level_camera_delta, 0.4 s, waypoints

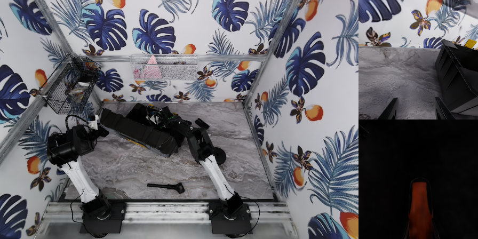R -192 855 583, -80 59 2, 35 45 82, 26. L -465 812 614, 44 19 88, 88 -26 -38, 50. Camera 894, 0 78 63, 100 0 0

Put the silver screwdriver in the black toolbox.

R499504504504499501478 L500500500500500500499
